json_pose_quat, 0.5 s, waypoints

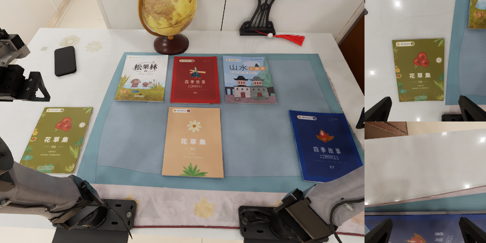R 215 -498 35, 1 2 -100, -100 8 -1, 91. L 233 397 176, 24 -1 -97, 0 -100 1, 92. Camera -45 -5 545, 51 5 -86, 5 -100 -2
{"right": {"position": [0.215, -0.498, 0.035], "rotation": [0.011, -0.678, 0.735, 0.002], "gripper": 0.091}, "left": {"position": [0.233, 0.397, 0.176], "rotation": [0.007, 0.992, 0.002, 0.123], "gripper": 0.092}}

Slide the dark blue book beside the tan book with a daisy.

{"right": {"position": [0.213, -0.504, 0.019], "rotation": [-0.001, -0.681, 0.733, 0.001], "gripper": 0.092}, "left": {"rotation": [0.007, 0.992, 0.002, 0.124]}}
